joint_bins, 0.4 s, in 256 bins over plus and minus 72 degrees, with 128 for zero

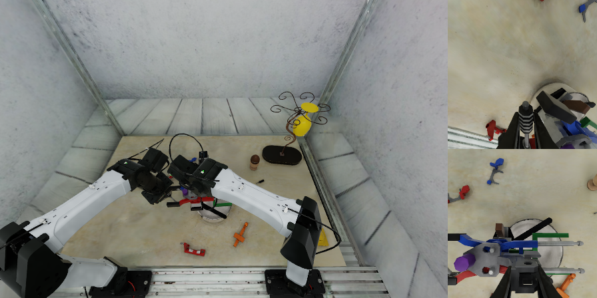R joints 58 106 103 -69 24 50, 275 8 210, 50 2 -87, 7 -100 1, 27. L joints -25 84 69 -60 4 -73, 273 166 148, 21 -16 -96, 72 -65 26, 12. Camera -55 -55 792, 66 -1 -75, -1 -100 0

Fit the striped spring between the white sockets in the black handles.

128 128 128 128 128 128 0 129 128 127 129 130 129 1
